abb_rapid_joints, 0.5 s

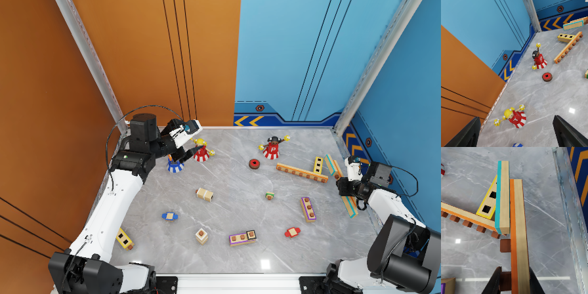R joints -27 82 48 -17 -17 -19, 347 -424 98, 65 0 -76, -3 -100 -2, 28. L joints -10 76 78 -27 33 45, 374 148 346, 65 -67 -36, -74 -47 -48, 79. Camera -122 63 883, 64 0 -77, 0 -100 0
T_ROB_R: MoveAbsJ [-26.5,82.0,47.6,-17.5,-16.7,-18.8], vmax, fine, tool0;
T_ROB_R: g_MoveTo 27.5;
T_ROB_L: MoveAbsJ [-9.6,76.1,77.8,-27.5,33.3,45.5], vmax, fine, tool0;
T_ROB_L: g_MoveTo 78.9;

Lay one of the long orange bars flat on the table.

T_ROB_R: MoveAbsJ [-18.8,80.8,59.1,-27.8,-16.0,-17.5], vmax, fine, tool0;
T_ROB_R: g_MoveTo 0.0;
T_ROB_L: MoveAbsJ [-9.5,74.7,71.8,-16.3,40.0,54.6], vmax, fine, tool0;
T_ROB_L: g_MoveTo 79.9;
